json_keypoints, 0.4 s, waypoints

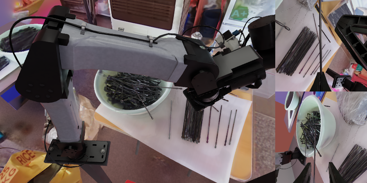R 214 -16 197, 32 74 -59, 25 -67 -70, 31. L 128 -13 182, 49 -38 -78, 29 -77 56, 3. Camera -185 172 574, 63 5 -78, 5 -100 -3
{"right": {"points": [175.4, -104.4, 267.8, 207.5, 1.4, 214.7, 220.1, -32.8, 178.7]}, "left": {"points": [68.9, 32.6, 275.6, 131.5, -22.0, 188.2, 124.8, -4.1, 175.3]}}

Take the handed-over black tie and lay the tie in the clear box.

{"right": {"points": [175.0, -101.0, 276.4, 211.3, 4.8, 226.0, 223.8, -29.3, 189.6]}, "left": {"points": [67.7, 25.9, 276.8, 128.9, -28.6, 188.5, 123.3, -13.0, 177.2]}}
